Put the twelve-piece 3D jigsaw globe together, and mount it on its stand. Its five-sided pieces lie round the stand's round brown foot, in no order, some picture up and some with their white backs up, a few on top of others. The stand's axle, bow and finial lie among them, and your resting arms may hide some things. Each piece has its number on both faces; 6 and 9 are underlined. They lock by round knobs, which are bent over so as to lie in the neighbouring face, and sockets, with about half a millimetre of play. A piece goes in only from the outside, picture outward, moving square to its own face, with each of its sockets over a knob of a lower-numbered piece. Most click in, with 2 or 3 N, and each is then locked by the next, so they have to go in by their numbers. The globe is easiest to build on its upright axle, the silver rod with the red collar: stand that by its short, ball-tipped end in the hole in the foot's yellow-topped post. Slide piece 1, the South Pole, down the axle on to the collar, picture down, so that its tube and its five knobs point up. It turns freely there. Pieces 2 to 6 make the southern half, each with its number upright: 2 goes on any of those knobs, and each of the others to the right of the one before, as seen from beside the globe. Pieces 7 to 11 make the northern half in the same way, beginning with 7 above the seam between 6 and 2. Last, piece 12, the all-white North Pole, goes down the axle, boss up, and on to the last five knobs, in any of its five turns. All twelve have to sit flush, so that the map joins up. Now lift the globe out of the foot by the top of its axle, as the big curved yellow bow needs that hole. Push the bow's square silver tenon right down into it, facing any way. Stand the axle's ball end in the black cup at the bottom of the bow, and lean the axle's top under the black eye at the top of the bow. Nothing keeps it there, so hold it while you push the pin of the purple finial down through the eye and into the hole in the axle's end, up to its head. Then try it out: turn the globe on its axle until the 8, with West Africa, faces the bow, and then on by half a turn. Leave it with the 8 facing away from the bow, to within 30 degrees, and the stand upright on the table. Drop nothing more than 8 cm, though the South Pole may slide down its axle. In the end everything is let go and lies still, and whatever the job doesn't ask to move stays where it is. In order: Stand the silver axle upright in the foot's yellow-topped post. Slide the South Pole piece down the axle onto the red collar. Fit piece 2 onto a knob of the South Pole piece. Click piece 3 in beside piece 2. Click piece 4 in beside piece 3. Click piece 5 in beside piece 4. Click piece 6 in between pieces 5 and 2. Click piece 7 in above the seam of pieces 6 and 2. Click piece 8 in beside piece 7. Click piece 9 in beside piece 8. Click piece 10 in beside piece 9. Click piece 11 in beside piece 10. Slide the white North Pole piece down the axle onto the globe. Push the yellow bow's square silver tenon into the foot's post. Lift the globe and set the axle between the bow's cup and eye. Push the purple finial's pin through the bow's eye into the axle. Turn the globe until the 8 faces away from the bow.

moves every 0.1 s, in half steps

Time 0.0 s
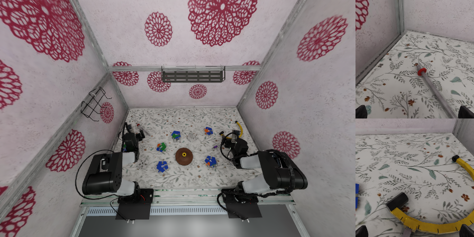C550 R597684359512536593599498488094 L415675365468533589594497535095

R492476532488496502500 L516476521487508496500
R484452564477492506500 L533450545475518495500
R477410572471490509500 L547408546466524492500
R471394552463488511500 L562388529461530489500
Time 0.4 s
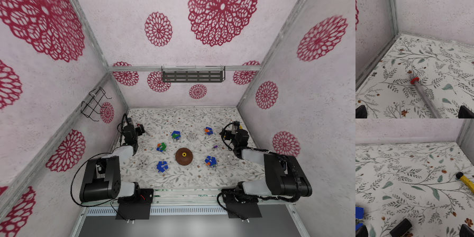C550 R596675369509539591600498490094 L417667371472539588595498531095

R467414496452488513500 L569408479451530489500
R466434462443488513500 L568432440443530488500
R468444429445490512500 L566448408441528489500
R470438414450492514500 L561446393445528488500
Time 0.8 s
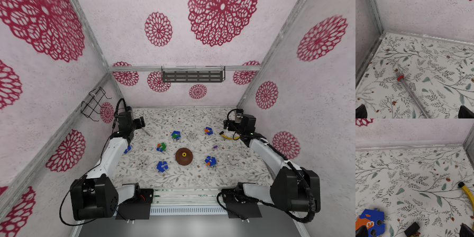C550 R593653370502555584600502496094 L427645368487556582598496518095

R471436398454492513500 L559444379449526489500
R471430391459494512500 L555444370453524490500
R473442391463494511500 L550454375460520491500
R476454395467496510500 L541466380464518493500
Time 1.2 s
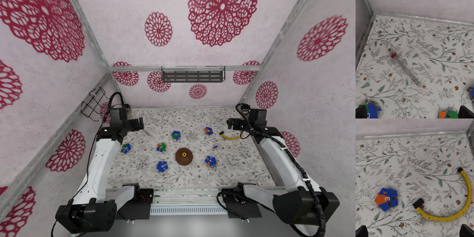C550 R590640358497566575600505499094 L433634352497569572599494510095

R477462400471496509500 L536472389468516492500
R480466404475496509500 L533474392472516493500
R480462404477496508500 L531470394476514492500
R482458404481496508500 L531466394478514494500
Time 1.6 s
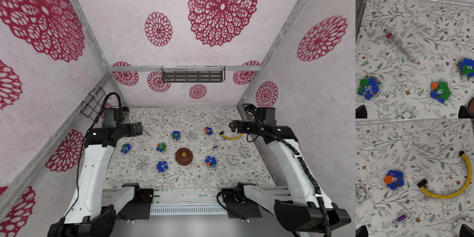C550 R588633346494574567600508499094 L437629338503577563599491507095

R482458404481496508500 L529466395480514493500
R484462403483498507500 L529470395480514493500
R485468407483498507500 L526478399480512493500
R488480423485498505500 L521486419483512495500
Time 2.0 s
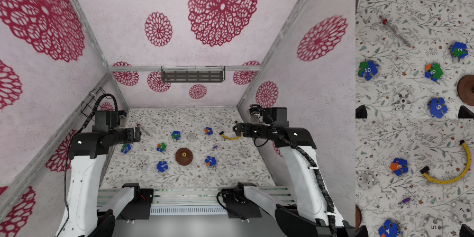C550 R587627336493577564600510500094 L439623326507581559599489504095

R487484431487498505500 L516494446487510496500
R489488439487498505500 L512500467491508498500
R490488445489498506500 L509500482496506499500
R490486449493498505500 L508496488498506498500
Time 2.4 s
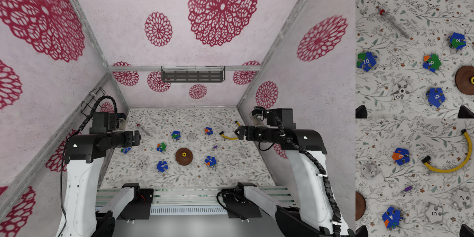C550 R586624328491580559599511500094 L440623320508583554599488503095

R492488455495498505500 L508494490
R493488461 L508494490
R493486465496500503500 L507492493
R494488469 L506494497
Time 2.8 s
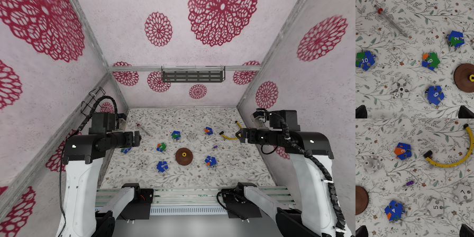C550 R585623324490581557599512500094 L441623319510584554599488501095

R494488469496500503500 L504496499
R494490471
R496490476
R496492480
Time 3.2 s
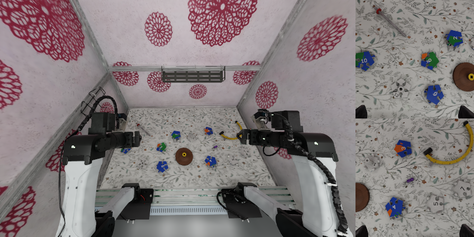C550 R585623322490582556599512500094 L441622319510584554599487500095

R495494485
R495494487
R496494489
R496492489
R496494489
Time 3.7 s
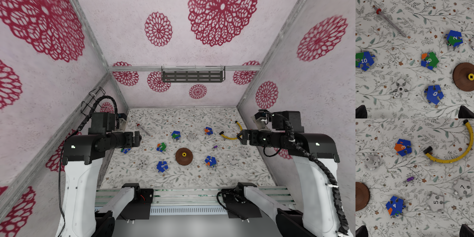C550 R585622321490582556599512500094 L441622319511584554599487500095

R497494493
R497500496
hold
hold
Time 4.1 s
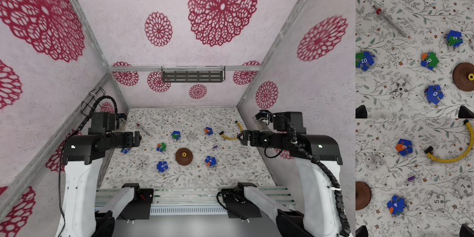C550 R584622320489582556599513500094 L441622319511584554599487500095

hold
L493510528500492502491
L486522554499484504491
L478530579499478506494
L478530567497478505500
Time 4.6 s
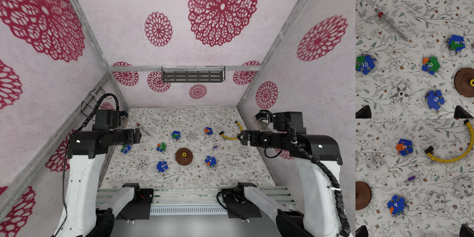C550 R584622320489582556599513500094 L441624325508584554599489503086

L475536572499476504490
L475538574501474506491
L472538580503470507495
L477532563503476506500
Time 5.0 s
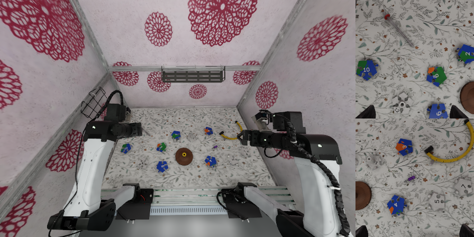C550 R584622320489582556599513500094 L439630336502586552599491512077

L476538566503474507490
L474542566503470507490
L474550578504468509495
L475544560501474508500
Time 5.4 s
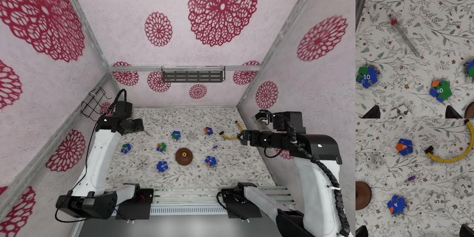C550 R584622320489582556599513500094 L437636346494586551597494522068

L475546560503472507490
L475546560508470509490
L475558572506466509495
L477550553503472507500
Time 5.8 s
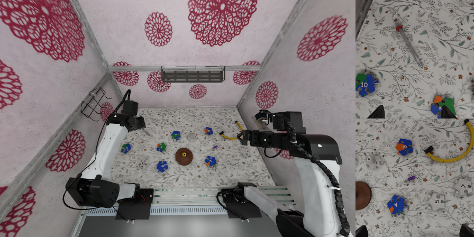C550 R584622320489582556599513500094 L436641353488585551595496530059

L475552553506470509491
L475554551510470510491
L477566561510466512494
L478556545506472509500
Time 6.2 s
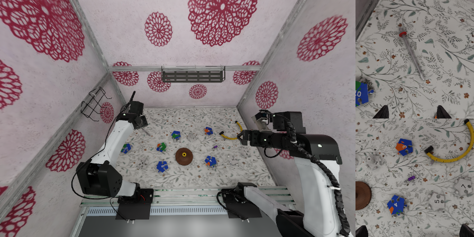C550 R584622320489582556599513500094 L434651363479584550591498541050

L478556545508470511490
L476558543512468512491
L475572550513464514495
L476562535508470511500
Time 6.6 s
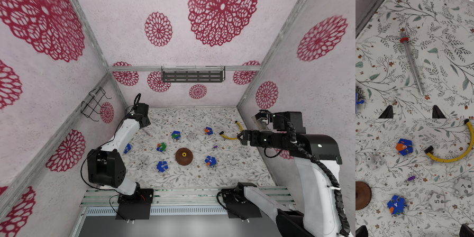C550 R584622320489582556599513500094 L434660370470581550586500551041

L476562533510470510500
L475562531514468512500
L476578535515464515500
L480568522510470512500
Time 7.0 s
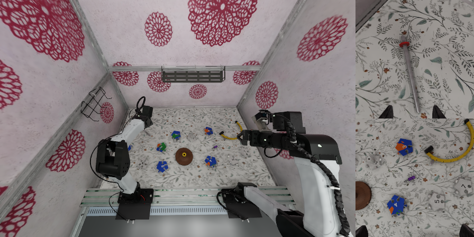C550 R584622320489582556599513500094 L433670376462578550580501560041

L477568519513470514500
L474562515517468515500
L473570517519466515500
L475564509513470514500
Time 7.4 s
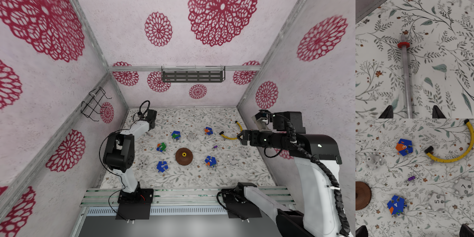C550 R584622320489582556599513500094 L432680380454574549574500568041

L467550506510476512500
L463532507510482510500
L460530505508484509500
L460534501503486507500
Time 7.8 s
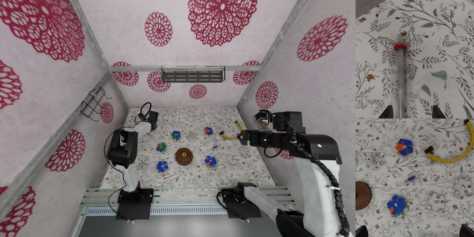C550 R584622320489582556599513500094 L432684383451571551571497571041

L458534496500488508500
L458532494498488509500
L462530491498488509500
L464532491498490509500
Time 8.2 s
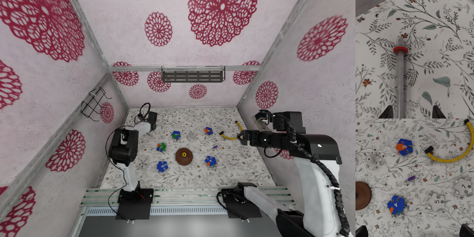C550 R584622320489582556599513500094 L430686385450570551569496572041

L464530491498490509500
L465528488496490509500
L469526486494492509500
L472522483494492509500
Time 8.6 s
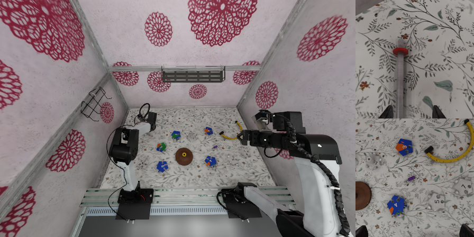C550 R584622320489582556599513500094 L428688386450570551569496573041

L472518483496492509500
L472516483496492509500
L472516483494492509500
L476516482494494509500
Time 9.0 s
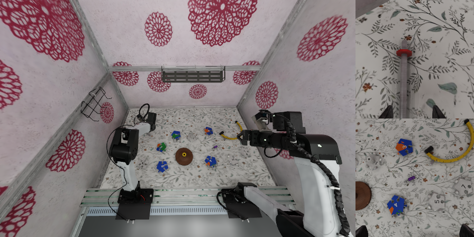C550 R584622320489582556599513500094 L426689385448569550567497574041

L483512487495496507500
L492508491
hold
hold
